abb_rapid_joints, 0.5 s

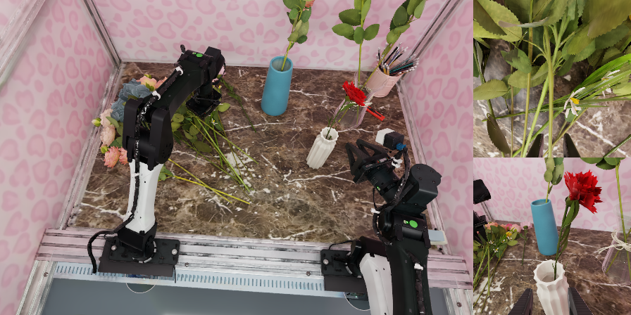R joints -12 30 21 -2 -37 0, 257 -253 234, 89 44 -15, 42 -90 -14, 32. L joints -19 129 117 -75 -4 -71, 429 168 94, 7 6 -100, 79 -61 2, 18. Camera -122 28 871, 46 3 -89, 6 -100 0
T_ROB_R: MoveAbsJ [-11.7,29.5,20.5,-1.9,-37.3,0.3], vmax, fine, tool0;
T_ROB_R: g_MoveTo 32.2;
T_ROB_L: MoveAbsJ [-18.9,129.3,117.3,-75.0,-4.4,-71.4], vmax, fine, tool0;
T_ROB_L: g_MoveTo 18.5;

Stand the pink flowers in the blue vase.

T_ROB_R: g_MoveTo 32.0;
T_ROB_L: MoveAbsJ [-19.6,130.2,117.3,-76.1,-5.6,-72.0], vmax, fine, tool0;
T_ROB_L: g_MoveTo 17.7;
